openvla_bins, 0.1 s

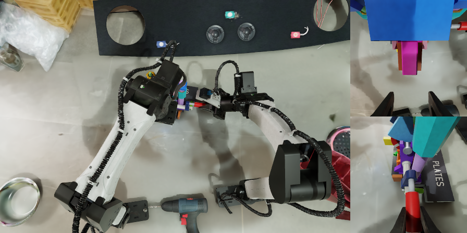R 105 -43 768, -75 1 67, 20 -95 24, 18. L -47 -7 643, 0 14 99, 98 19 -3, 47. Camera 829, 0 -31 -95

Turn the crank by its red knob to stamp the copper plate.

129 126 130 128 129 128 46 128 128 128 128 128 128 130
